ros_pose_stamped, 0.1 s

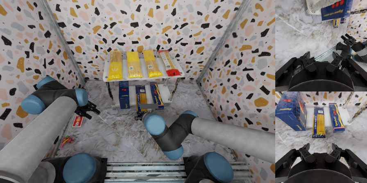R 270 -4 161, 54 2 -84, 2 -100 0, 85. L 256 305 201, -22 -65 -73, -3 -74 67, 85. Camera -56 64 794, 64 -2 -77, -1 -100 2
right_pose: {position: {x: 0.2699, y: -0.0042, z: 0.1611}, orientation: {x: -0.959, y: -0.010, z: -0.283, w: 0.005}}
right_gripper: {position: 0.0847}
left_pose: {position: {x: 0.2555, y: 0.3055, z: 0.2007}, orientation: {x: 0.929, y: -0.051, z: -0.097, w: 0.354}}
left_gripper: {position: 0.0847}

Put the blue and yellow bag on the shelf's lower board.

finished: true
